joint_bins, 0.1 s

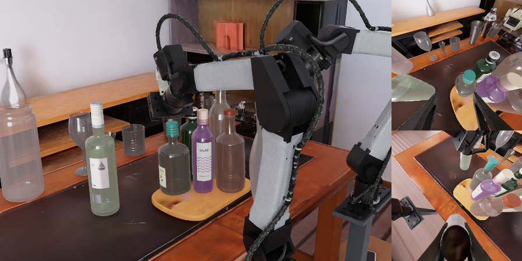R joints 48 63 71 -55 1 1, 202 -6 283, 47 50 -73, 73 -68 0, 28. L joints -9 83 70 -23 14 11, 420 117 262, 74 -38 -56, -46 -89 -1, 59. Camera -349 820 594, 64 -69 -34, -73 -68 -1

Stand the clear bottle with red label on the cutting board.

128 132 134 126 128 128 0 132 127 132 123 125 125 175
